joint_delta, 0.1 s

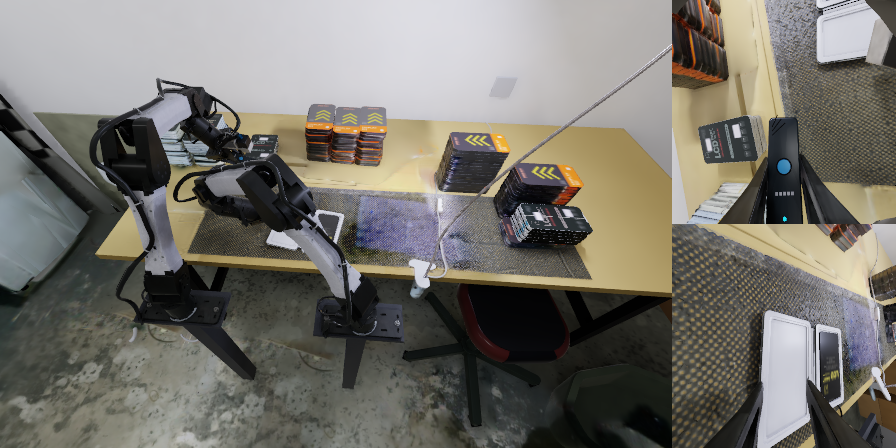R joints 59 133 103 -78 43 64, 293 43 56, 47 -52 -71, -11 -83 54, 41. L joints 3 118 105 -66 28 105, 447 177 142, 21 -45 -87, -93 17 -31, 31. Camera -277 -185 737, 63 5 -78, 7 -100 0

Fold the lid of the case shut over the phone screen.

R507545560460515521499 L500500500500500500494
